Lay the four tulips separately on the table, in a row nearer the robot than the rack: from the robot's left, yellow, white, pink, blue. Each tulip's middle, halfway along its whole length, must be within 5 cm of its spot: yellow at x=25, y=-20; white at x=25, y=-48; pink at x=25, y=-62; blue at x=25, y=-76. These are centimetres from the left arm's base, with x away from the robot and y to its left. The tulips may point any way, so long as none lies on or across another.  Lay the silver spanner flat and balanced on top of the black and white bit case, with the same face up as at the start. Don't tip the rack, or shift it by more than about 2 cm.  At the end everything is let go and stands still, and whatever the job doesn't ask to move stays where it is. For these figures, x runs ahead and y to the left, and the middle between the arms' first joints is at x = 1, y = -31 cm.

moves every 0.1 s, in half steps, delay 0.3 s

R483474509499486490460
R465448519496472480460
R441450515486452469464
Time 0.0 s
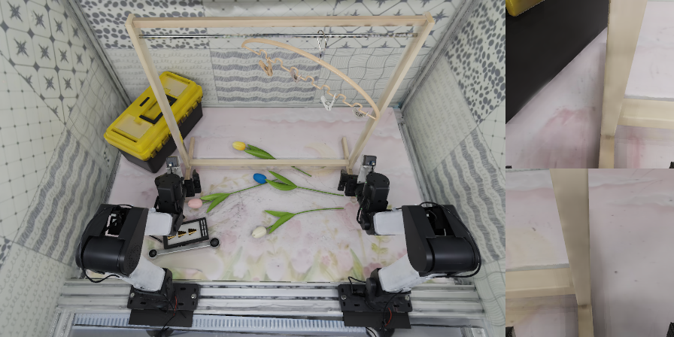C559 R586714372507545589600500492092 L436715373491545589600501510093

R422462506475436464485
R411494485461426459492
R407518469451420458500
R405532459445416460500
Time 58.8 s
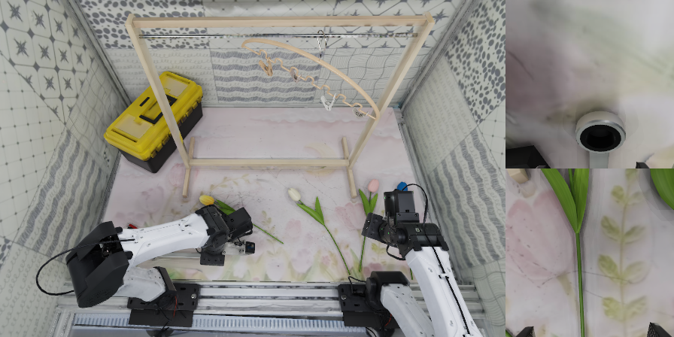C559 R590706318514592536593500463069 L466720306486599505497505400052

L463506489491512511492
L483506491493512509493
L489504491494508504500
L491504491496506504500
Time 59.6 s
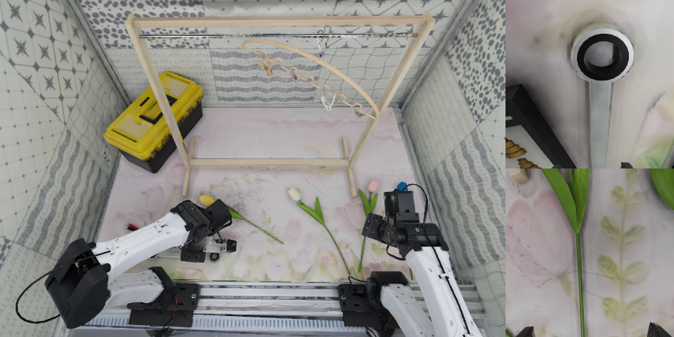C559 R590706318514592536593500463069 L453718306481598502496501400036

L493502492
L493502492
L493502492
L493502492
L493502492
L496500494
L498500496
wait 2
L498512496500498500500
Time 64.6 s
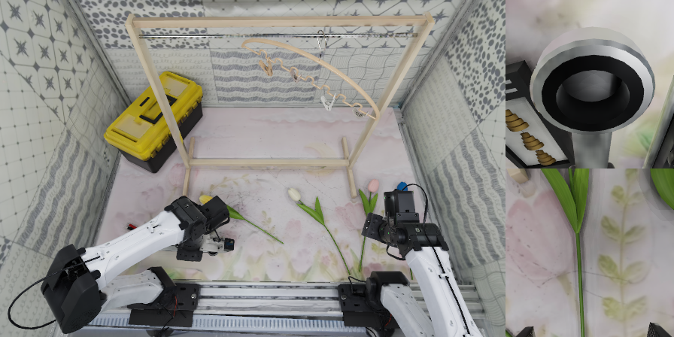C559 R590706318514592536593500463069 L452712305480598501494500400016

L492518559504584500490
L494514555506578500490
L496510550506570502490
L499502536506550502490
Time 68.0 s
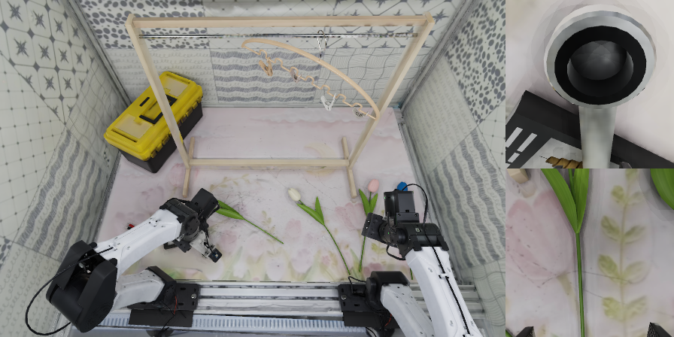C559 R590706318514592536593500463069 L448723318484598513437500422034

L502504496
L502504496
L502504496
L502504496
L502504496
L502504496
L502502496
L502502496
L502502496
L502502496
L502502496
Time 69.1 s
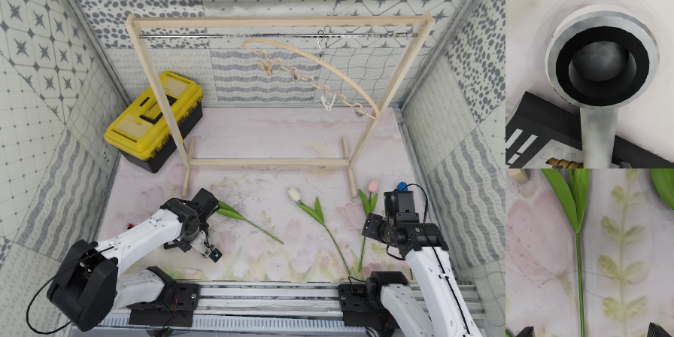C559 R590706318514592536593500463069 L448724318484598513437500422034

L510466505504500496500
L519430513509500491500
L514386497509500491500
L504360476508500493500
L484380447500500498535
L466412428492500503535
L463466433483500511519
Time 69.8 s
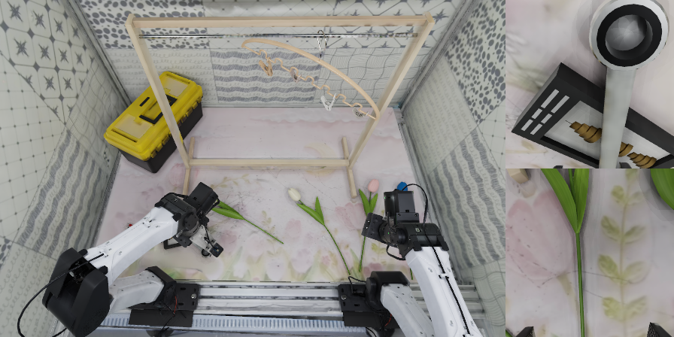C559 R590706318514592536593500463069 L450713321488598518438507422034

L470500446479500514500
L483510467483500511500
L493506483490500507500
L495502486494502502500
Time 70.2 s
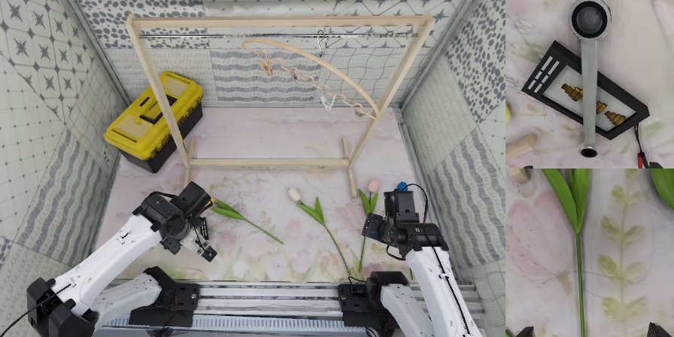C559 R590706318514592536593500463069 L447701314488598518438506422069

L497500490
L497500490
L497500490
L497500490
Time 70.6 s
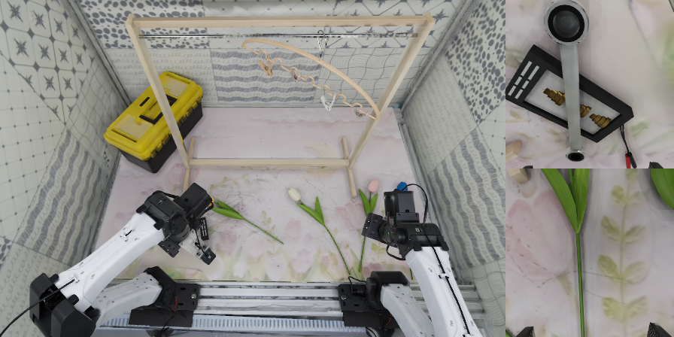C559 R590706318514592536593500463069 L446702312485598513439501421069

L497500490
L497500490
L497500492
L498498494
L500498498
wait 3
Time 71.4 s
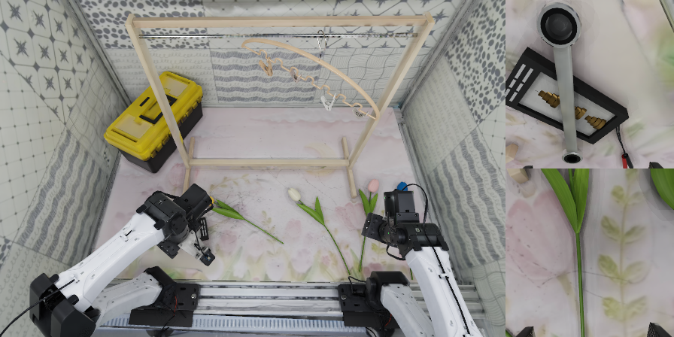C559 R590706318514592536593500463069 L446702311484598512438499421069

hold
hold
hold
hold
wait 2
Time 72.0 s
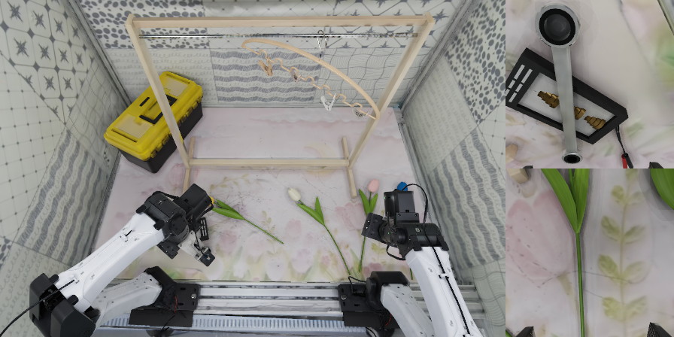C559 R590706318514592536593500463069 L446702311484598512438499422069

hold
hold
hold
hold
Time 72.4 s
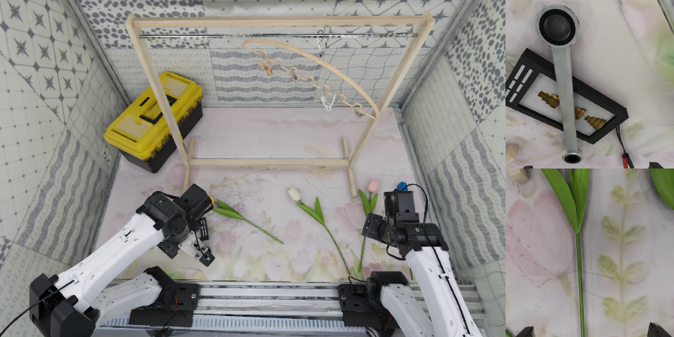C559 R590706318514592536593500463069 L446702311484598512438499422069

done
